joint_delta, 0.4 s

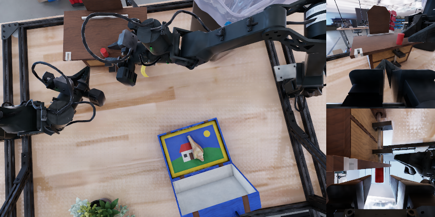R joints -15 121 73 26 3 2, 160 105 134, 29 88 -37, -95 31 1, 33. L joints -3 93 12 49 -61 -29, 138 192 90, 85 -46 -26, -47 -88 0, 0. Camera -121 -3 697, 17 -3 -98, -15 -99 0

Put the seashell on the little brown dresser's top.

R516407391473364376505 L477494517479525439515
